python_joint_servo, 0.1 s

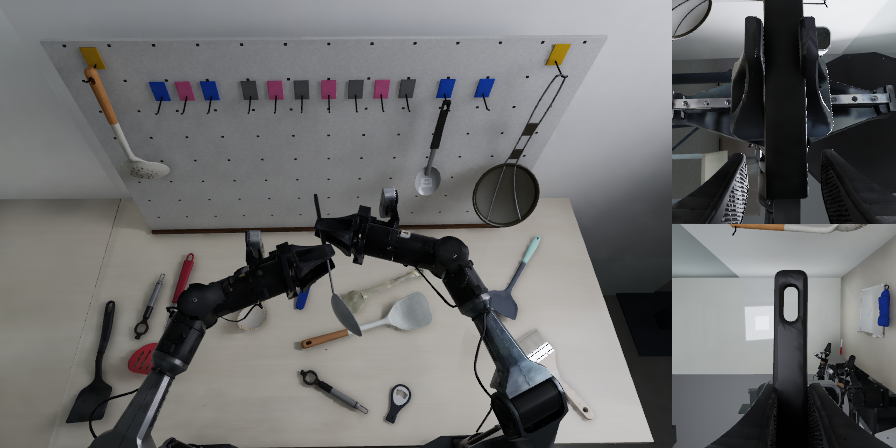R joints 23 91 -90 85 50 7, 329 19 482, 30 95 0, -1 1 -100, 17. L joints -21 75 -73 -87 46 -6, 268 15 482, 37 -93 0, 0 0 100, 39. Camera -115 23 1181, 54 -3 -84, -4 -100 1
right.servo_j([0.408, 1.583, -1.571, 1.491, 0.880, 0.130])
right.gripper.move(0.017)
left.servo_j([-0.374, 1.302, -1.274, -1.512, 0.800, -0.109])
left.gripper.move(0.039)

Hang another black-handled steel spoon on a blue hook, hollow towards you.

right.servo_j([0.392, 1.560, -1.549, 1.487, 0.888, 0.129])
right.gripper.move(0.000)
left.servo_j([-0.345, 1.283, -1.261, -1.506, 0.831, -0.114])
left.gripper.move(0.040)
